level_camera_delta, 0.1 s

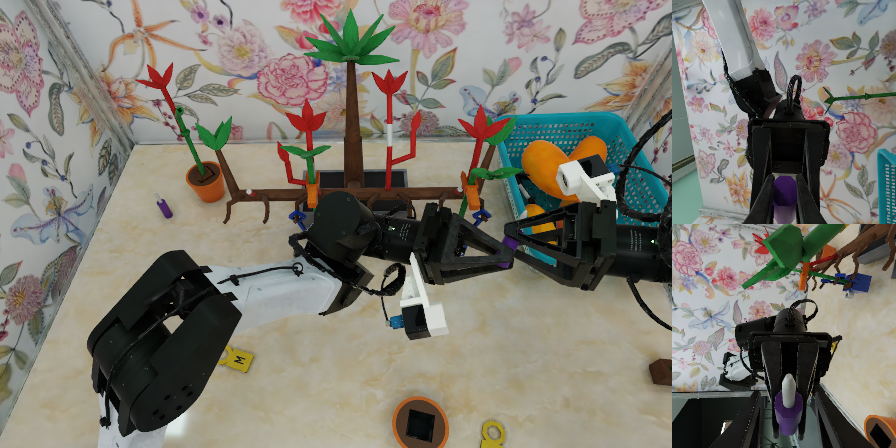R 187 419 278, -93 19 31, 23 97 12, 35. L 166 426 257, 90 -20 -38, 26 96 9, 16. Camera 710, -4 80 59, 100 5 0

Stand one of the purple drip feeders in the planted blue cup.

R530500475504498497501 L497498507493495501484
